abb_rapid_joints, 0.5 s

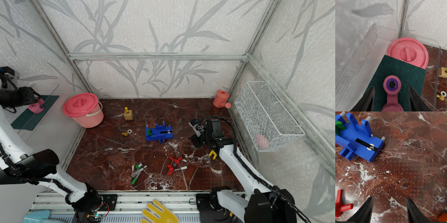R joints 8 69 43 -26 -18 -22, 309 -210 127, 55 39 -74, 58 -82 0, 50. L joints 38 107 147 -84 13 14, 351 537 406, 70 26 -67, 33 -94 -1, 44. Camera -53 -57 797, 64 0 -77, 0 -100 0
T_ROB_R: MoveAbsJ [7.7,69.2,43.2,-25.5,-17.9,-21.5], vmax, fine, tool0;
T_ROB_R: g_MoveTo 49.6;
T_ROB_L: MoveAbsJ [38.1,107.2,147.3,-83.7,13.3,13.9], vmax, fine, tool0;
T_ROB_L: g_MoveTo 44.4;

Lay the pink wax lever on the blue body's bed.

T_ROB_R: g_MoveTo 49.5;
T_ROB_L: MoveAbsJ [37.2,109.7,147.9,-84.6,11.7,13.0], vmax, fine, tool0;
T_ROB_L: g_MoveTo 43.5;
